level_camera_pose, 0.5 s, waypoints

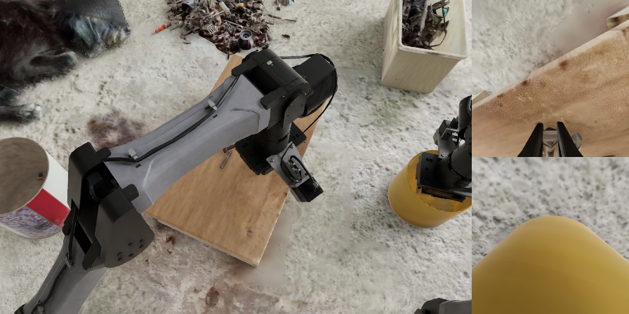R 376 668 269, 2 100 8, 96 0 -26, 27. L 56 592 293, 6 100 5, -81 8 -58, 16. Camera 723, -1 89 46, 100 1 0
R594667317502600508596500474027 L514648323506600505419508442016

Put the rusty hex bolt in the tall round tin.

R594651318502600508595501468026 L507631327517597515437522426010
